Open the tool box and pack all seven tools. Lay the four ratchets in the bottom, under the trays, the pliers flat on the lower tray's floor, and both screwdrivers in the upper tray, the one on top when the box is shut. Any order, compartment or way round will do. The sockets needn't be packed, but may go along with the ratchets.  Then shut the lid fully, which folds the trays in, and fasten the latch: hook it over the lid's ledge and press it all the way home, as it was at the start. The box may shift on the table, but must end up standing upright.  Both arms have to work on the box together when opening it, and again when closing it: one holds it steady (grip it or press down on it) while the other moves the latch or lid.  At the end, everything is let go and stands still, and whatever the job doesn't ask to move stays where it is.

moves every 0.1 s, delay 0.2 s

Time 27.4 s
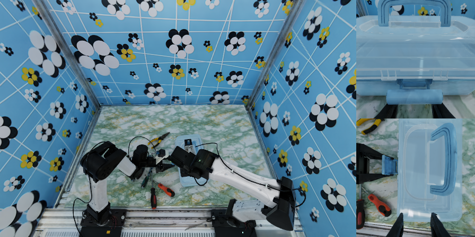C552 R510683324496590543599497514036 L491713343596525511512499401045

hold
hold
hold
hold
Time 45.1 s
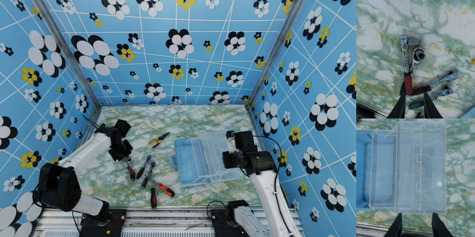C552 R554676330494589545599500514039 L426702343499600507576496565026

L494498496498499503500
L497500497
hold
hold
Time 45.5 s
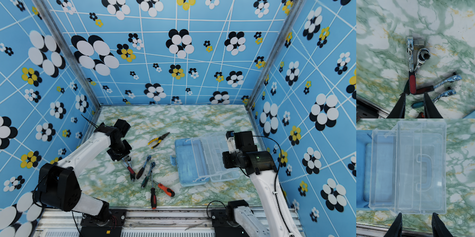C552 R554676330494589545599500514039 L424700342496600505575499567026

hold
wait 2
L500513509504500498500
L500526517509500497500
L497541511506500498500
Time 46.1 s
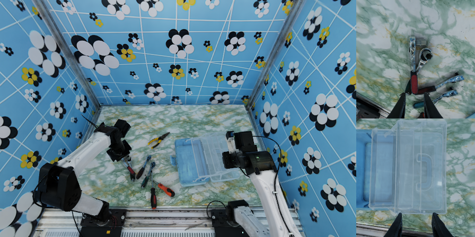C552 R554676330494589545599500514039 L424701342495600505574500567026

L495550501502500499500
L496544499500501500500
L497537499500501500500
L498528501
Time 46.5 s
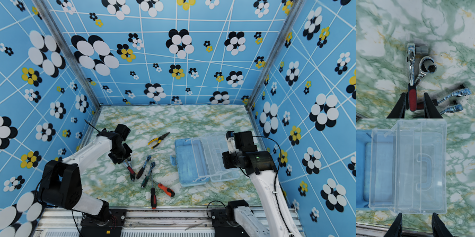C552 R554676330494589544599500513039 L422712343496600507573498569026

L498524500500502500500
L498520498
L498517497
L498514495
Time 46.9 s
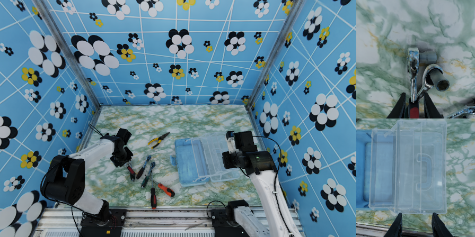C552 R554676330494589544599500513039 L422720343496600506572499569026

L497513494498502500500
L498511494
L498509493
L499507493
